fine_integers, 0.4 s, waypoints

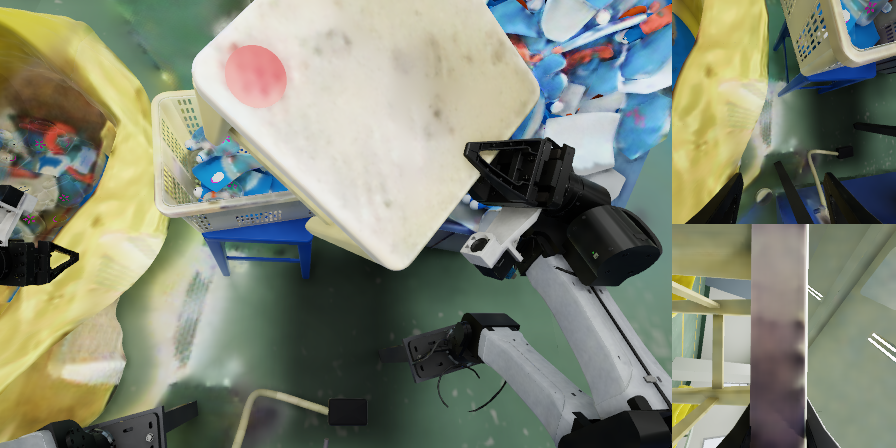R 205 -216 1012, 35 89 30, -46 -11 88, 30. L 323 354 670, 30 -36 -88, -34 -91 26, 67. Camera 52 -1 1304, 33 -20 -92, -25 -96 12
20478,-21578,101229,-203,15680,19747,2988,32287,35447,66976,27396,-4162,5182,6657

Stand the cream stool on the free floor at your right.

21917,-34480,109920,2825,12105,16477,0,32298,35439,66971,27389,-4163,5182,6668
